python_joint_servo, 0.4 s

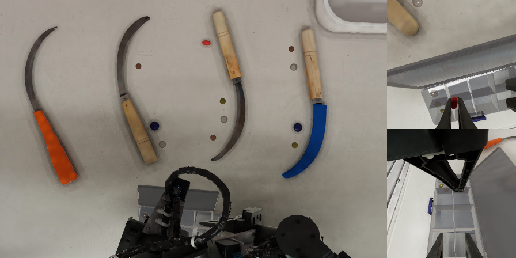R joints 42 92 7 50 -36 -25, 141 -45 33, 9 88 -47, 100 -9 3, 25. L joints -66 95 56 -40 -12 -45, 158 31 46, 25 -8 -97, -34 -94 -1, 8. Camera 277 0 676, 7 -3 -100, 0 -100 4
right.servo_j([0.733, 1.605, 0.116, 0.881, -0.629, -0.437])
right.gripper.move(0.025)
left.servo_j([-1.155, 1.665, 0.970, -0.690, -0.205, -0.789])
left.gripper.move(0.008)

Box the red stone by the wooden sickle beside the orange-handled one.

right.gripper.move(0.024)
left.servo_j([-1.163, 1.665, 0.942, -0.640, -0.238, -0.800])
left.gripper.move(0.001)
